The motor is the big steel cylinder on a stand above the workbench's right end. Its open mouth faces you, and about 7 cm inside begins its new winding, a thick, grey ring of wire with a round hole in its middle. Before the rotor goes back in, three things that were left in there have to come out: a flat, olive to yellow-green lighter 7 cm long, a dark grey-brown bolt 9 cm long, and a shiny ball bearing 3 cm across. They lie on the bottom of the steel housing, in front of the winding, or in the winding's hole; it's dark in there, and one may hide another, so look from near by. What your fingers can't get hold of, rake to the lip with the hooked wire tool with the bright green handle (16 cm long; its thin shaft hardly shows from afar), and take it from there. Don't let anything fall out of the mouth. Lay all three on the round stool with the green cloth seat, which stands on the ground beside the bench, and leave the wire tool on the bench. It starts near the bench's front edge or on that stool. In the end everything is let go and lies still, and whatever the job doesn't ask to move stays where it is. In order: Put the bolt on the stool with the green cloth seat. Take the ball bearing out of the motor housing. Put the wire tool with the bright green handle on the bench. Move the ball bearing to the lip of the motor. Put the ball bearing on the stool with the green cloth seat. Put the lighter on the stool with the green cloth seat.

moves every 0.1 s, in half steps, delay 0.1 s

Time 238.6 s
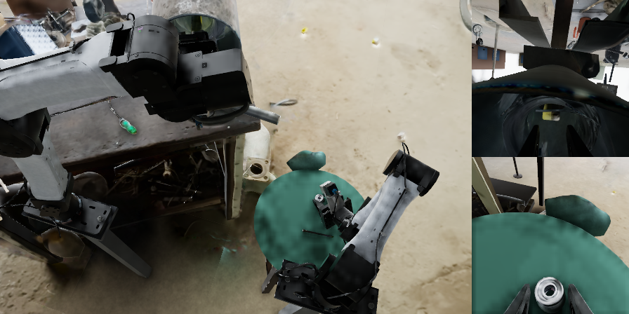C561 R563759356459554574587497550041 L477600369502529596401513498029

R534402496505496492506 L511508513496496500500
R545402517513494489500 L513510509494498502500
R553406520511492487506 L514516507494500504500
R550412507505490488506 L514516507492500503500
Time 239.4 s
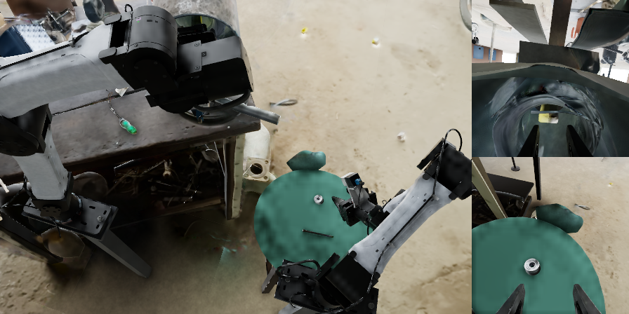C561 R575737352461562568586497551055 L477600370501531595401515497029

R538426497496490494500 L511516511494498504500
R546424505501492490500 L509516511494498506500
R534442506505492492500 L509516511496498504500
R520452503502492496500 L507514511
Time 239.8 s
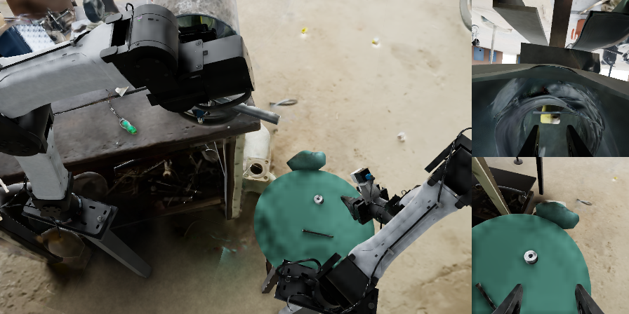C561 R580730351462565565585497553056 L478600370501531595401514497029

R520456505502492496500 L507514511
R525450510507494492500 L507514511
R533446516509496491500 L507514511
R531448516511496491500 L507514511
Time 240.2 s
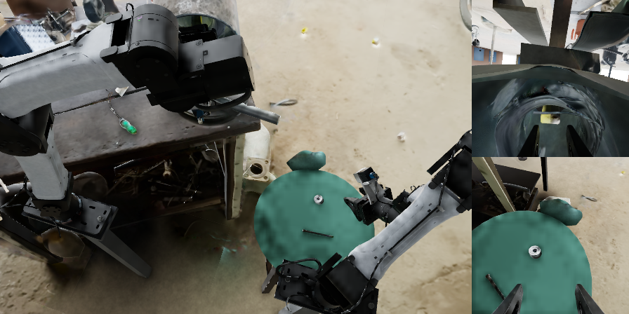C561 R581727348460568561584500554056 L478600370501531595401514497029

R529452518511496491500 L507514509
R529452518511496491500 L507514511
R529452518511496491500 L507514511
R531454520511496491500 L507514511
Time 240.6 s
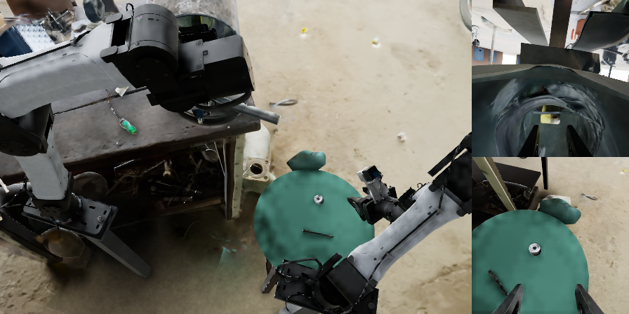C561 R583725348459569560583501555056 L478600370501531595401514497029

R527458522513496491500 L507514511
R523462522513498491500 L507514511
R521464521513498491500 L507514511
R520464523515498491500 L507514511
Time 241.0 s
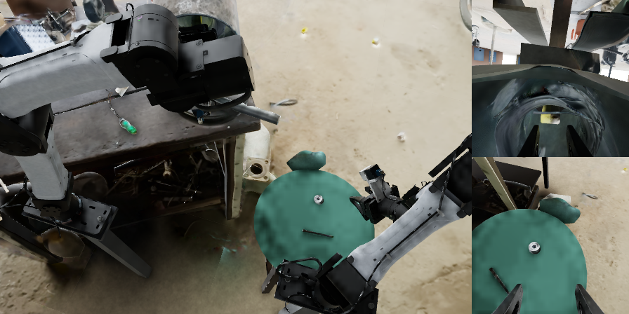C561 R583724348460570559583501555056 L478600370501531595401514497029

R520464523515498491500 L507514511
R519468521513498493500 L507514511
R511478515510498497500 L507514511
R505488510508498501500 L507514511
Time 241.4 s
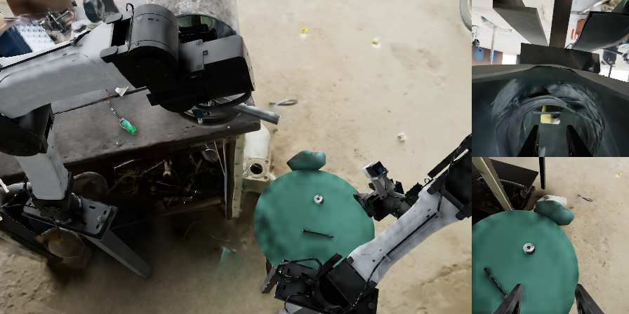C561 R586721350462569562583495556056 L478600370501531595401514497028

R498494506 L507514509
R498496504 L507514511
L507514511
L507514511
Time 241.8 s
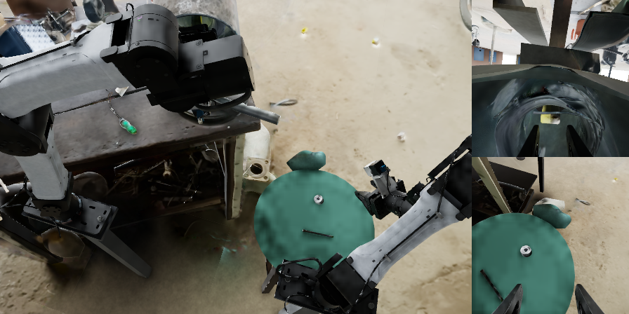C561 R586720351461567563583495556056 L478600370501531595401514497028

L507514509
L507514511
R498504498 L507514511
R498504498 L507514511
R498504498 L507514511
L507514511
L507514511
L508512505500498504505
L508508499502500504505
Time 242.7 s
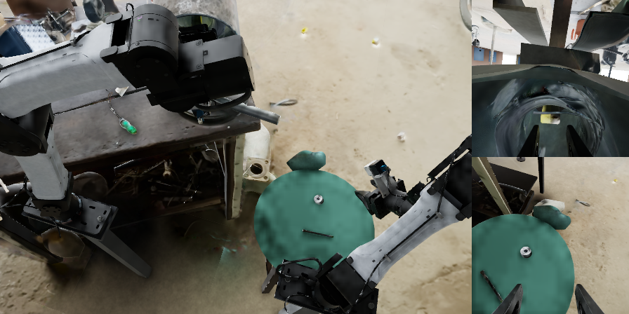C561 R586720351461567563583495556056 L478600370501531595401514497030

L508508499
L508510499
L508512499
L508512501
L506514500
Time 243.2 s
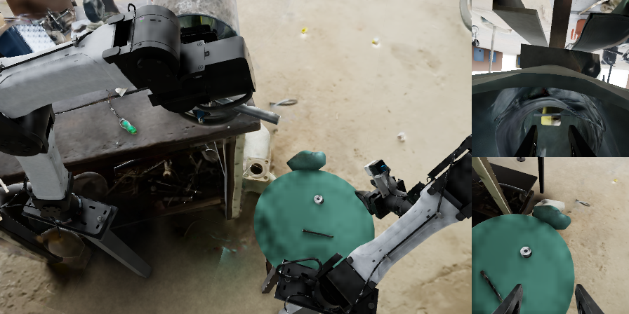C561 R586720351461567563583495556056 L478600370501531595401513497032

L506512500
L506510500
L506506500
L504506500
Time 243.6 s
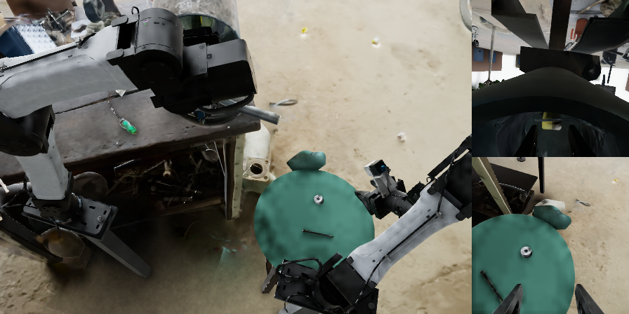C561 R586720351461567563583495556056 L478601371501531595401512497032

L504506498
L502506498
L504502494
L505502492
